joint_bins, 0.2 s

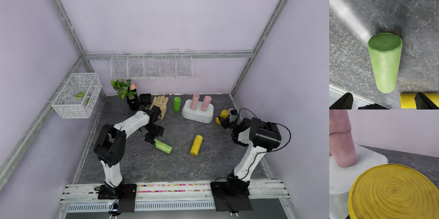R joints -25 120 41 64 -45 -10, 453 -378 80, 91 36 -18, 37 -93 -1, 48. L joints -30 106 80 -64 19 -89, 265 90 90, -17 -27 -95, 86 -51 -1, 74. Camera -118 53 870, 63 -1 -78, -2 -100 0

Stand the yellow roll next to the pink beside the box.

128 128 128 128 128 128 21 128 128 128 128 128 128 204
